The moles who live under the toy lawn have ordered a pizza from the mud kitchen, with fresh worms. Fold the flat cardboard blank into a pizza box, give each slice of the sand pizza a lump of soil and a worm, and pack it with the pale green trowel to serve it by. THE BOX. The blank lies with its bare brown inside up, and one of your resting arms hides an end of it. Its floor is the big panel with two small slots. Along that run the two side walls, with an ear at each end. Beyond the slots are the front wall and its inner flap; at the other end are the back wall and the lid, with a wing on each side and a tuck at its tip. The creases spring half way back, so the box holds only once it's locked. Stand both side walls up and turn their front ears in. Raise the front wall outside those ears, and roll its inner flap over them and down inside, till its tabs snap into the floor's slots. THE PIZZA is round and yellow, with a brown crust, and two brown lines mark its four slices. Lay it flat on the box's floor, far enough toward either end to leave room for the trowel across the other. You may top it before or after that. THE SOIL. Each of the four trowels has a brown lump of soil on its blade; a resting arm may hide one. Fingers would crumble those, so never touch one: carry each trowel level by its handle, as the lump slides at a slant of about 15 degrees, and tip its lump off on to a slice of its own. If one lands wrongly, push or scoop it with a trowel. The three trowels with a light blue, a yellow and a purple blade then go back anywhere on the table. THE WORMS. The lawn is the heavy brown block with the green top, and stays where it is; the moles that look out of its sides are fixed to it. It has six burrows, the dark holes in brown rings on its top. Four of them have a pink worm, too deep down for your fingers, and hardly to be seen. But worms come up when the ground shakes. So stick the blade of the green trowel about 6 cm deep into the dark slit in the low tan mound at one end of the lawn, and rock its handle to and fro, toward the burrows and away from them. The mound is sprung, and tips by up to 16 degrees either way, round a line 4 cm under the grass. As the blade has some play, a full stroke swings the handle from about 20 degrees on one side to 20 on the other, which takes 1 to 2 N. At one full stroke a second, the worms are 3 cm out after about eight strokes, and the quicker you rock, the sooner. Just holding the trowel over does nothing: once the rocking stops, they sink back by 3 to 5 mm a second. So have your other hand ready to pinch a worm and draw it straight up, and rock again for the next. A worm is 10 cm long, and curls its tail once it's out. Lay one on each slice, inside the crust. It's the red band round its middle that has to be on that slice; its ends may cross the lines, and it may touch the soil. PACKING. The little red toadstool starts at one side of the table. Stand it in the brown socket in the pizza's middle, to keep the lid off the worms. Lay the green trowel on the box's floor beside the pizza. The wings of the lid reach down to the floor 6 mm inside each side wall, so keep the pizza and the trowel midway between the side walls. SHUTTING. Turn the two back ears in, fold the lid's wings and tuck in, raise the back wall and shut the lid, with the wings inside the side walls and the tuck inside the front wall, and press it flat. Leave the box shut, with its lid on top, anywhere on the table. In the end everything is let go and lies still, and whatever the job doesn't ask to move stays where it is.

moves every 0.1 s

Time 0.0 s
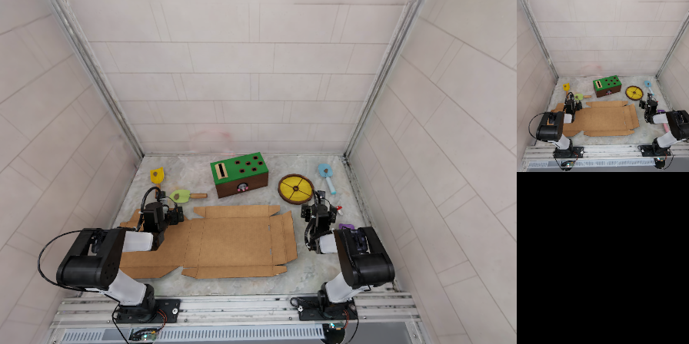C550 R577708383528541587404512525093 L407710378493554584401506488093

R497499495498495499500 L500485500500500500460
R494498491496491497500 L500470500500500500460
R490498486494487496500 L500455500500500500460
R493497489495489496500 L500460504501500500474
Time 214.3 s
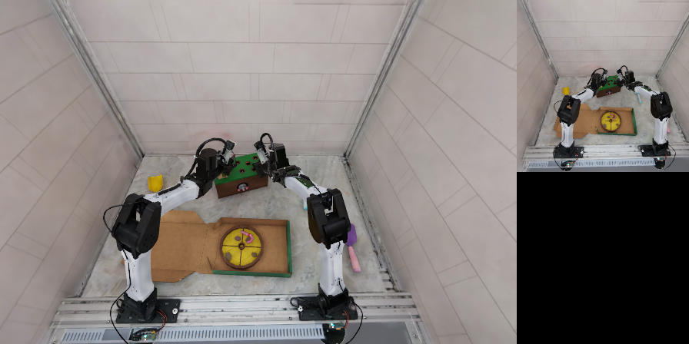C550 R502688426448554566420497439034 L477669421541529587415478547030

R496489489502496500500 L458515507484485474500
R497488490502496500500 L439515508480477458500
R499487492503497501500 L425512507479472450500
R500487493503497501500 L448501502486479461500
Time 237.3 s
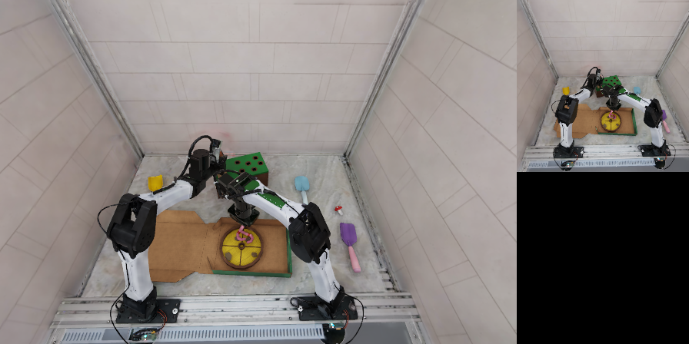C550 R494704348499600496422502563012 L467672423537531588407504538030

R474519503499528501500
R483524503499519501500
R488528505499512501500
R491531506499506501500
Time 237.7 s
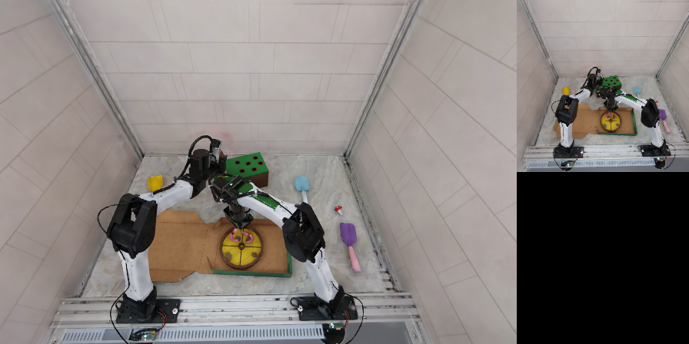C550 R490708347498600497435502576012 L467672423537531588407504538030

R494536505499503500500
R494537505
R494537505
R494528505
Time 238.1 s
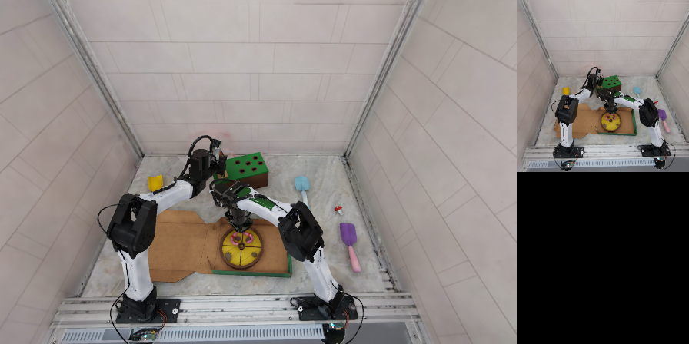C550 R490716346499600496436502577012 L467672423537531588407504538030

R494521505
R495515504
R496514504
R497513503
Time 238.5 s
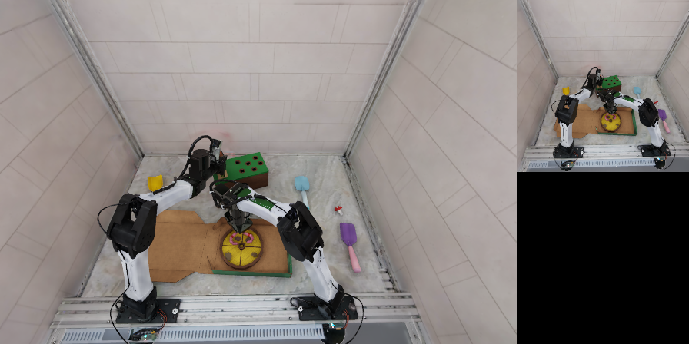C550 R489717347498600497436501577012 L467672423537531588407504538030

R498513502
R498513502
R498514502
R498514502
R498513502
R498513502
R498513502
R498514502
R497520502497501499500
R496527504497501499500
R496526503497501499500
R497524503497500499500
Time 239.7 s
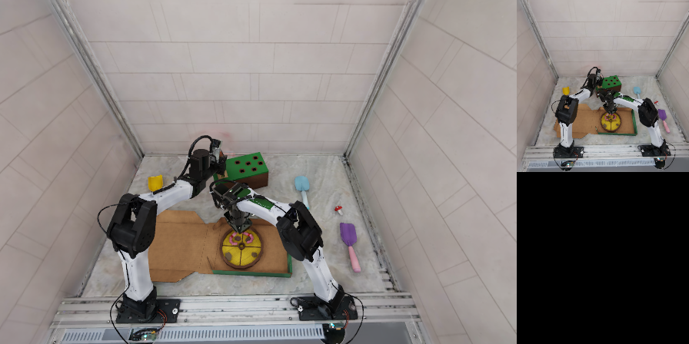C550 R489718347497600497436501577012 L467672423537531588407504538030

R498517502
R499510501499500499500
R499510501
R499511501
R499511501
R499511501
R499511501
R499511501
R499510501
R499510501
R499510501
R499510501
R499510501
R499509500
R500508499
R501505498
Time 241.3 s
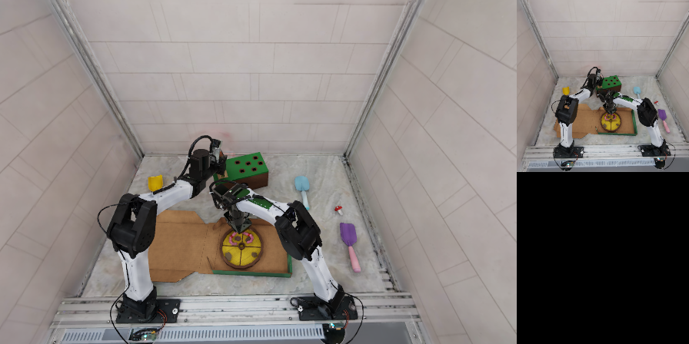C550 R488719348497600497437501577012 L467672423537531588407504538030

R501503498
R501502498
R501502498
R501501497
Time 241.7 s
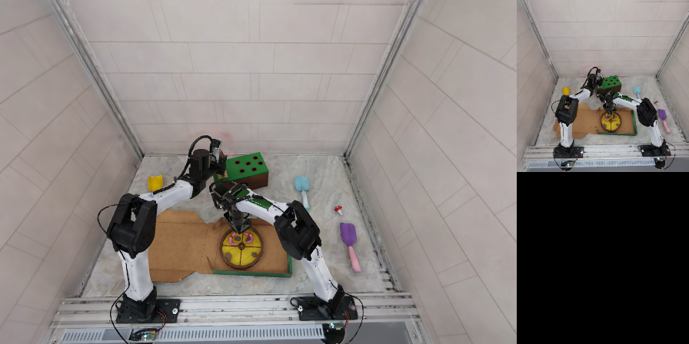C550 R488720348498600497437501577012 L467672423537531588407504538030

R502500497
R502500497
R501500497
R502500497
R501500497
R501500497
R501500497
R501500497499500500523
R502500497499500500523
R501498498499500500514
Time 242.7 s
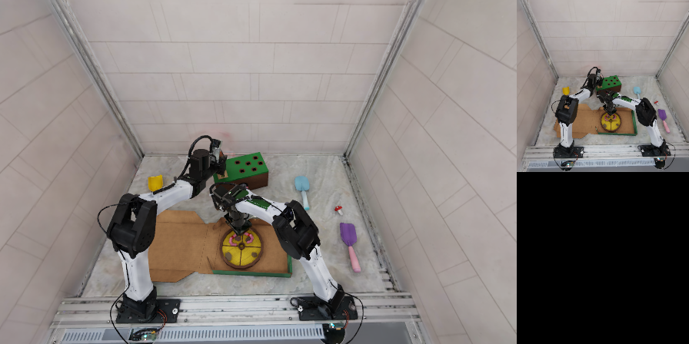C550 R489722347499600495437503577033 L467672423537531588407504538030

R500492500
R499490501
R498489501
R499489501
R499489501
R499476501
R499463501
R499448502
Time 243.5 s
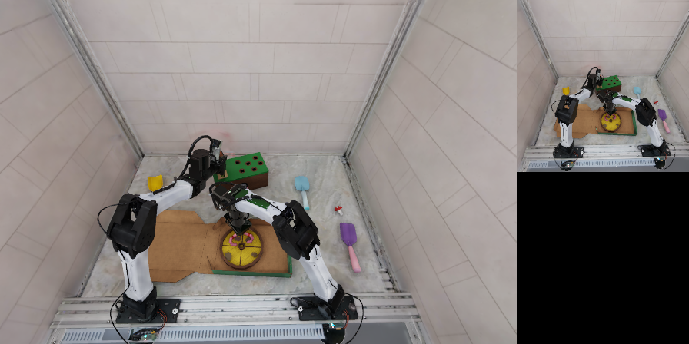C550 R488720348499600495437503577033 L467672423537531588407504538030

R500440502502499503500
R506435513504493506500
R513432522507487508500
R517430536512480512500
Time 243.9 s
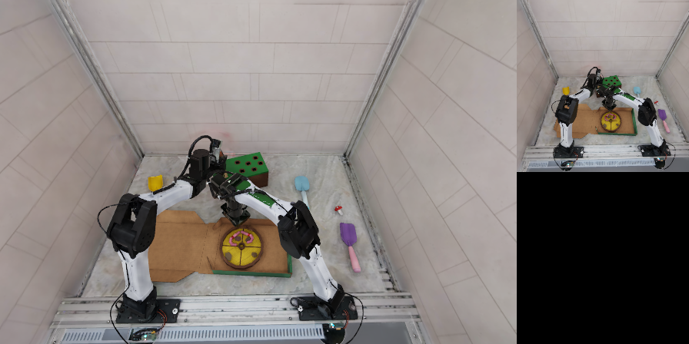C550 R486707353494600498432497573033 L467672423537531588407504538030

R521428548517476515500
R520431552521473516500
R516432552525470516500
R511436553529469515500
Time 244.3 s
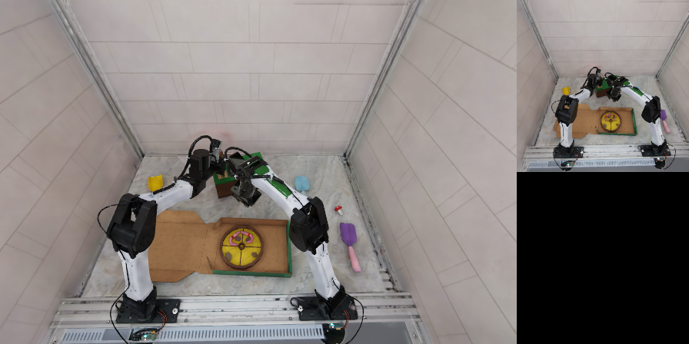C550 R493697370482598508419481556033 L467672423537531588407504538030

R508438554532468514500
R507440557535469512500
R506440559538470511500
R506441560540471509500
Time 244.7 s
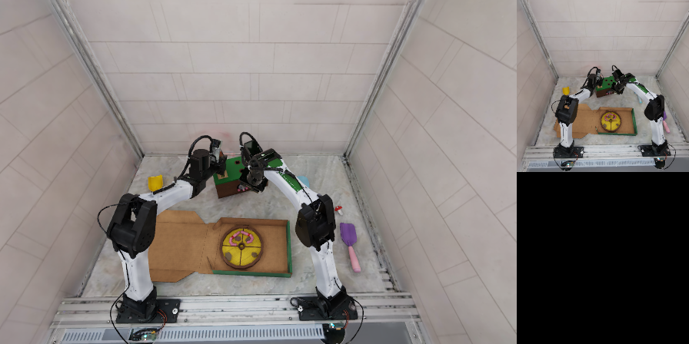C550 R496692388471593523410465527033 L467672423537531588407504538030

R506442559542472508500
R507447557543474505500
R508451557543475502500
R507452558545476500500
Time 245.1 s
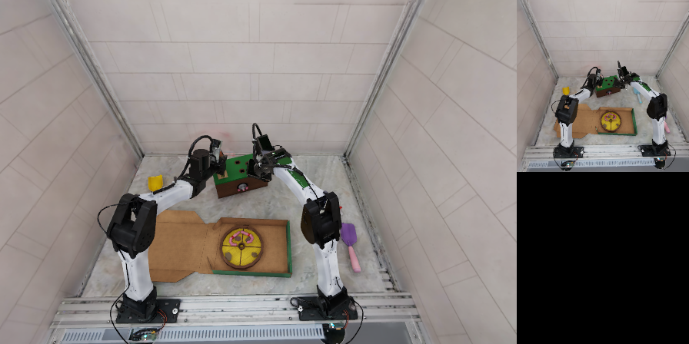C550 R499689406462583540408460495033 L467672423537531588407504538030

R506452559547477498500
R507459559547479496500
R507462558547481494500
R507469559547483492500
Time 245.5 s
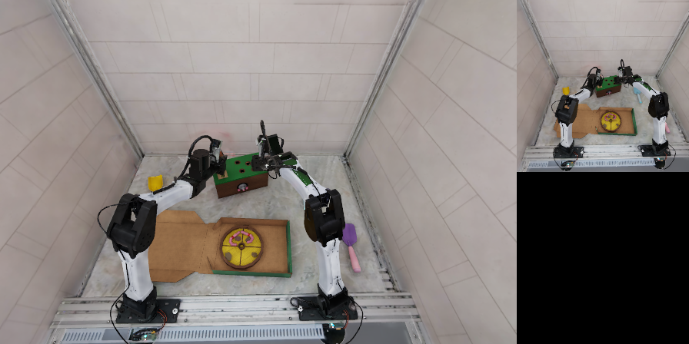C550 R502686423457568559410472466033 L467672423537531588407504538030

R507479560546484490500
R504489550538488491500
R501492541532490494500
R497490530524493497500
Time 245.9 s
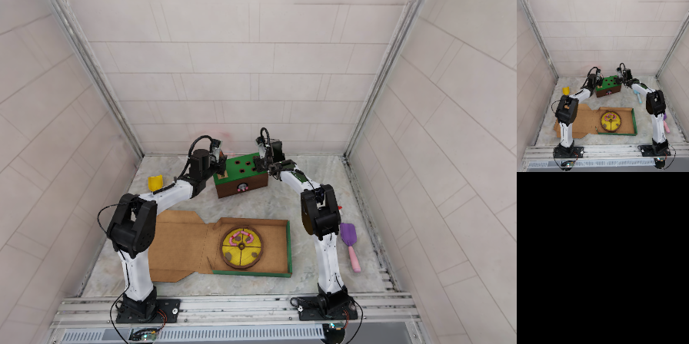C550 R503693436455557569413491451033 L467672423537531588407504538030

R495488524520495500500
R494492519515497502500
R495501516511498502500
R498501512508499501500
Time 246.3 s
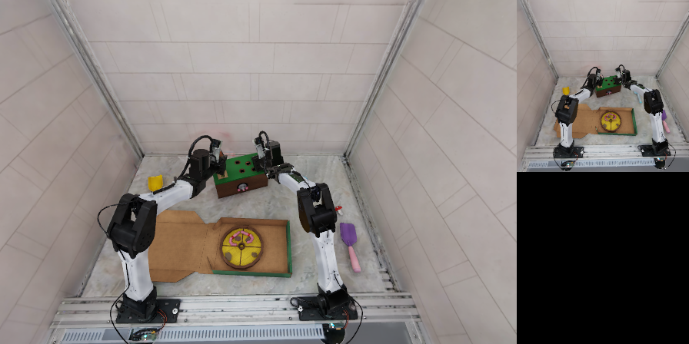C550 R501693442453547575414497448033 L467672423537531588407504538030

R501501507504499501500
R503501503
R504501502
R504501501
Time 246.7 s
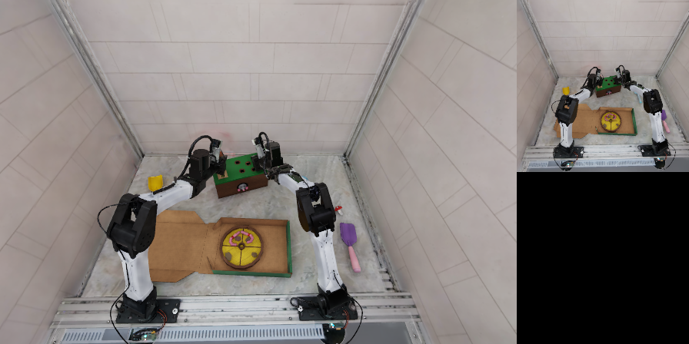C550 R500693443452545576415497448033 L467672423537531588407504538030

R504501501
R504501501
R503501500
R503501500
R503501500
R504501501
R504501501
R503501500
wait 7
L527506494506510516500
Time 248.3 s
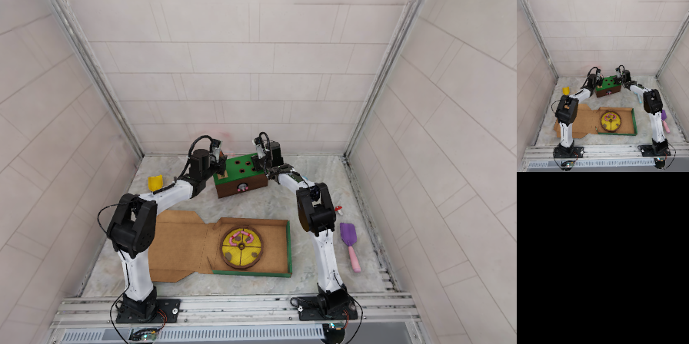C550 R500693443452545575415497447033 L467672423537531588407502538030

L554513489513520532500
L550512490512519529500
L537508492509514520500
L488504501498497495500
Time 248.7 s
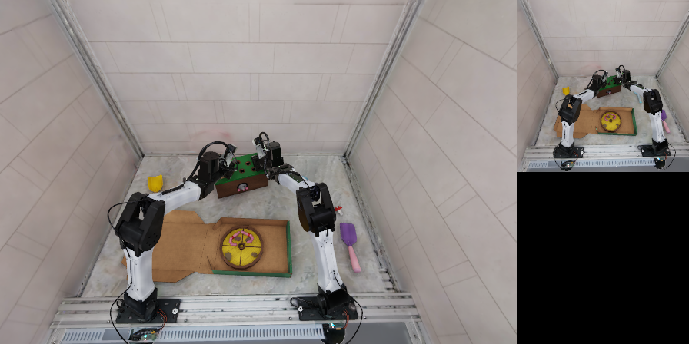C550 R500693443452545575415497447033 L478675421541532585415479549030

L456502507489484473500
L435503508484476457500
L421501507482470449500
L446490502489478460500
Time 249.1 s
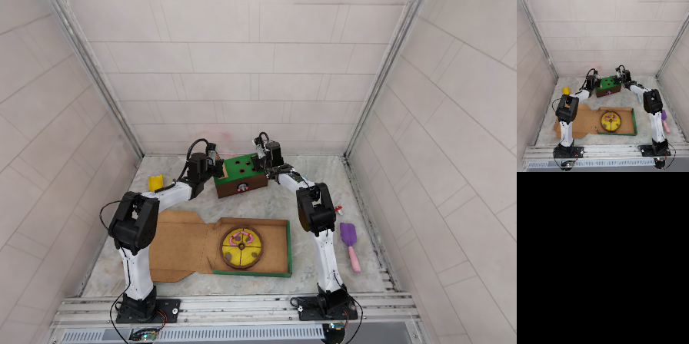C550 R500693443452545575415497447033 L460680424534534588406516530030

L470483500496485475500
L508482498505501502500
L536482495513513524500
L561482490520523540500
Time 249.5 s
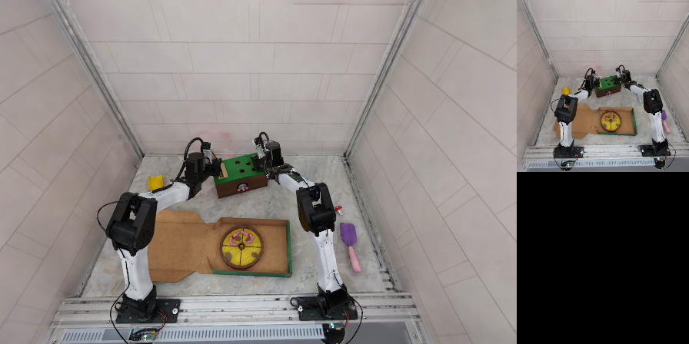C550 R500693443452545575415497447033 L462678424535533588406516531030

L579485486524530549500
L559495488517523539500
L531504493510514526500
L484506501497497498500
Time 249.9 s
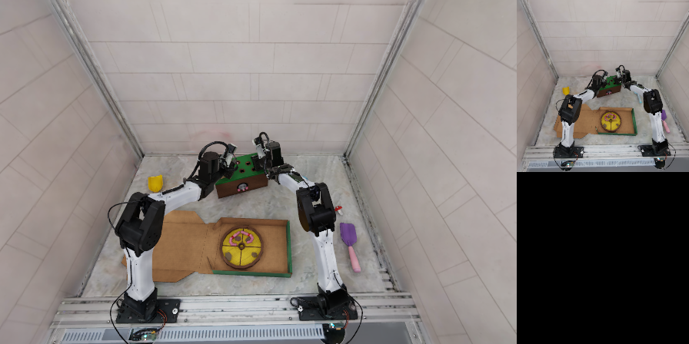C550 R500693443452545575415497447033 L478674421541531586415479549030

L455505507488484475500
L434505508483475458500
L420502507482470449500
L445490502489478461500
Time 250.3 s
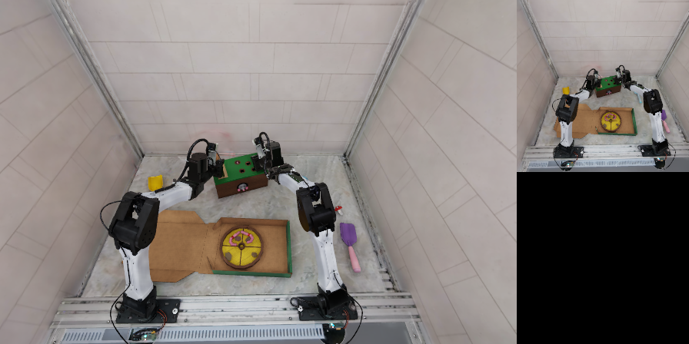C550 R500693443452545575415497447033 L460680424534534588406516531030

L469484500496485475500
L506483499505500502500
L535483495512513524500
L560483490520523540500
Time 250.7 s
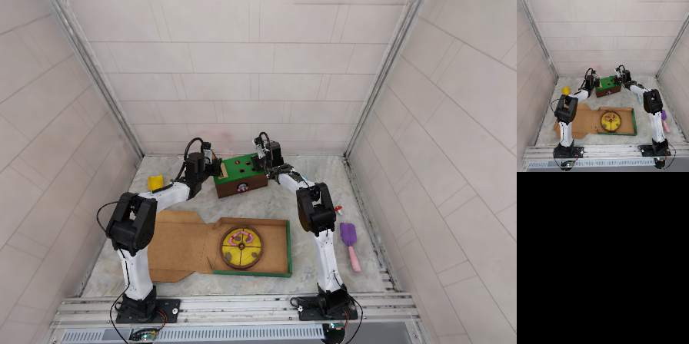C550 R500693443451545575415497447033 L462678424535533588406516531030

L578485486524530550500
L559496488517523539500
L532504493510514526500
L484506502497497497500
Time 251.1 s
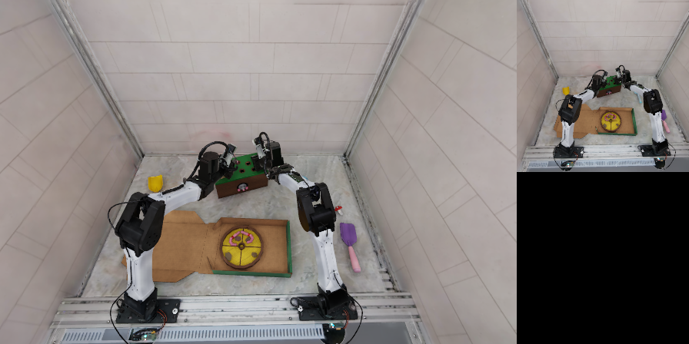C550 R500693443451545575415497447033 L478675421541531586415479548030

L455504507488484475500
L434504508483476458500
L420502507482470450500
L445491502489477461500
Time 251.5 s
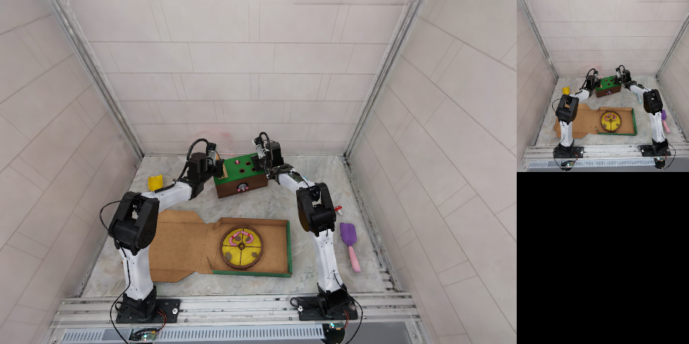C550 R500693443451545575415497447033 L460680424535534587406516531030

L469484500496485475500
L506483499505500502500
L534483495513512523500
L560483490520523540500
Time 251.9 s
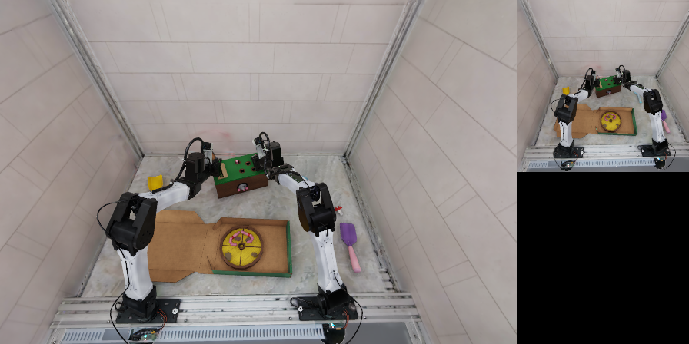C550 R500693443451545575415497447033 L462678424535533588406516531030

L578485486524530549500
L560493489518523539500
L532502493511514526500
L484505502498497498500
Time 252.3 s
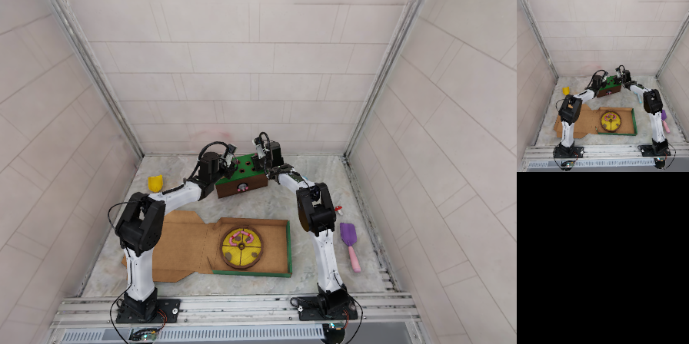C550 R500693443451545575415497447033 L478675421541531586415479549030

L454504507488484475500
L433504508483475458500
L420501507481470449500
L445490502489478460500
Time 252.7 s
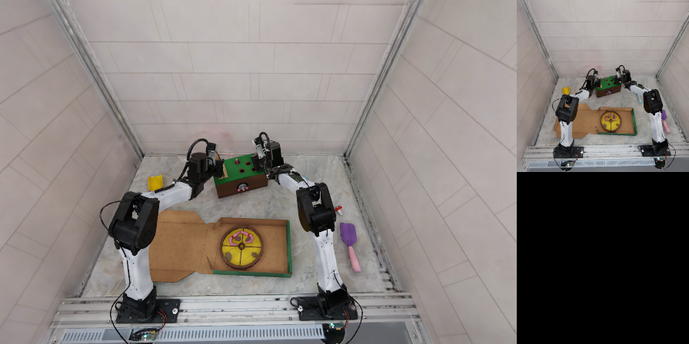C550 R500693443451545575415497447033 L461680424535534587406516531030

L469484500496485475500
L503483499505499503500
L530482497513511524500
L556482491520522540500
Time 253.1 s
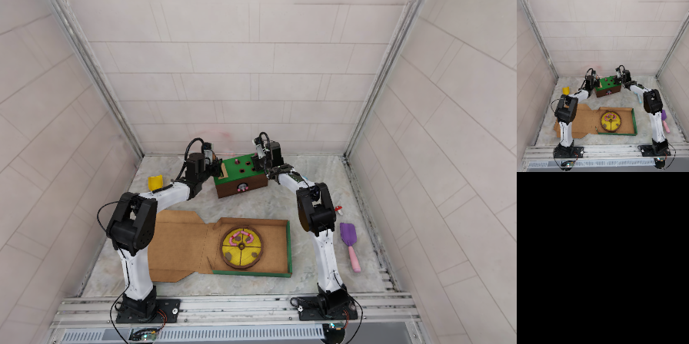C550 R500693443451545575415497447033 L462678424536533587407516532030

L576484487524529549500
L559494489518523539500
L532505493510514526500
L490505499498498497500
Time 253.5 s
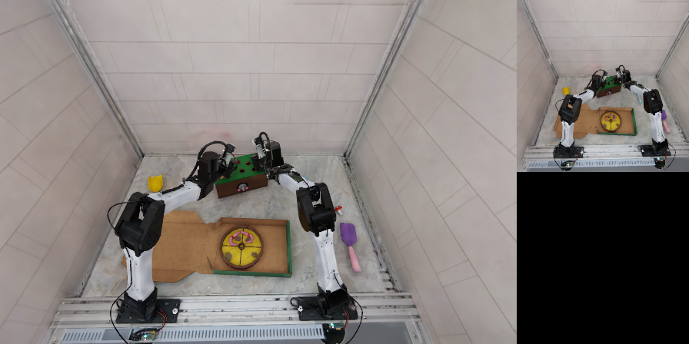C550 R500693443451545575415497447033 L477675421540532586414479547030

L459503505489486474500
L437504507484477458500
L421501507482471450500
L445487503489478461500
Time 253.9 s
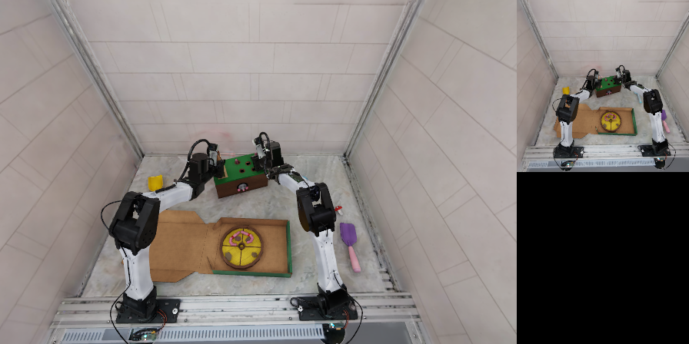C550 R500693443451545575415497447033 L462680424536534587407516533030

L465479501495484476500
L505477499507500507500
L541476494516515532500
L533480496515513527500
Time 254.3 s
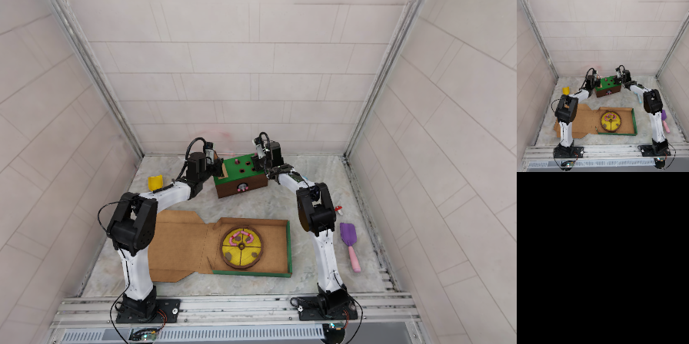C550 R500693443451545575415497447033 L464677423536533587407513534030

L516488498509506514500
L498501500502500505500
L491503501
L493504500
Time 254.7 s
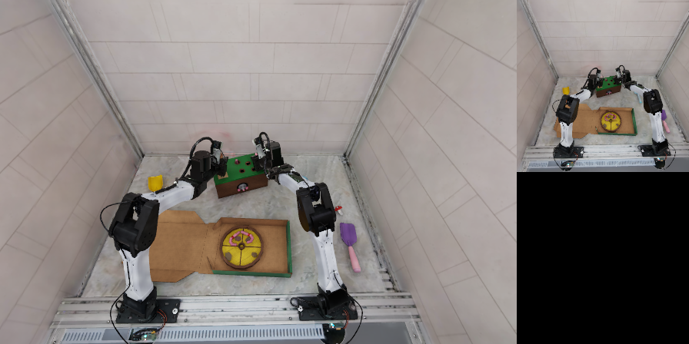C550 R500693443451545575415497447033 L468674423538531587408505538030

L497503499
L497504499
L497504499
L497503499
L497504499
L497504499
L497503499
L497503499
L497504499
L497504499
L497504499
R500500500500500500495 L497504499
R500500500500500500495 L497503499
